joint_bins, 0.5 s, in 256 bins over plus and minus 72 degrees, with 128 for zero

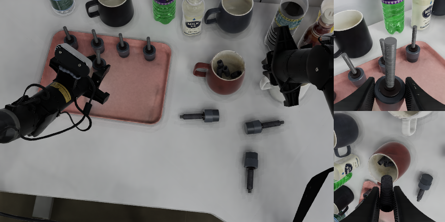R joints 11 97 -79 10 52 78, 403 -185 209, 39 24 -89, -85 -27 -45, 13. L joints -12 100 -38 23 -30 -7, 412 173 114, 78 -38 -50, -48 -87 -9, 32. Camera 21 -26 950, 34 4 -94, 12 -99 0

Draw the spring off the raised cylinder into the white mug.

118 149 115 114 133 124 0 121 152 124 50 100 148 55
